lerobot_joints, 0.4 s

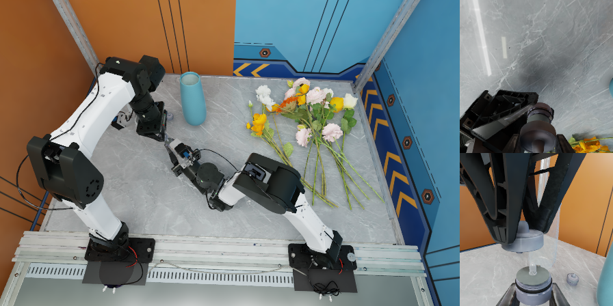R joints 63 132 61 82 18 -9, 299 175 135, 70 70 17, 69 -72 11, 25. L joints -17 99 99 -87 8 -110, 299 193 191, 1 -14 -99, 100 6 0, 29. Camera -139 -12 837, 51 0 -86, 3 -100 2
{"right_j1.pos": 63.1, "right_j2.pos": 132.2, "right_j3.pos": 60.8, "right_j4.pos": 81.6, "right_j5.pos": 18.2, "right_j6.pos": -9.0, "right_grip.pos": 27, "left_j1.pos": -16.6, "left_j2.pos": 99.0, "left_j3.pos": 98.9, "left_j4.pos": -87.1, "left_j5.pos": 7.7, "left_j6.pos": -110.1, "left_grip.pos": 31}

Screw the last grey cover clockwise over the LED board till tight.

{"right_j1.pos": 63.5, "right_j2.pos": 133.6, "right_j3.pos": 62.0, "right_j4.pos": 80.9, "right_j5.pos": 17.3, "right_j6.pos": -9.1, "right_grip.pos": 0, "left_j1.pos": -16.6, "left_j2.pos": 98.9, "left_j3.pos": 98.9, "left_j4.pos": -87.1, "left_j5.pos": 7.7, "left_j6.pos": -110.1, "left_grip.pos": 17}
